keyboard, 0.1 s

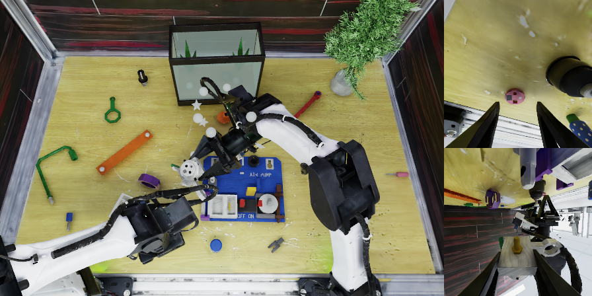R -49 709 271, -80 37 -47, 50 0 -86, 48. L -137 827 107, 1 100 0, 90 -1 44, 56. Camera 857, 1 91 42, 100 -1 0

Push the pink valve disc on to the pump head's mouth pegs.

R> d1 f1 x12 L> f3
